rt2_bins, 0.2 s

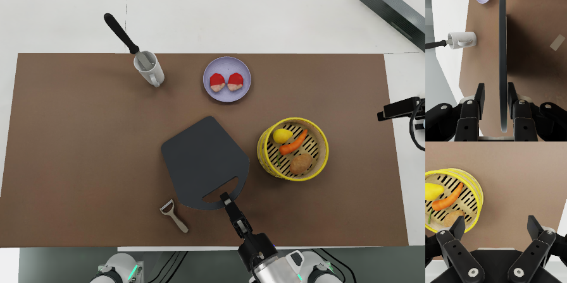R 568 -446 307, -1 -1 -100, 1 -100 1, 88. L 363 -32 242, 69 42 -59, -52 -28 -81, 30. Camera 459 6 746, 12 0 -99, -1 -100 0

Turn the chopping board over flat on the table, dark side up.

0 128 128 128 128 128 128 0 117 121 111 125 133 128 169
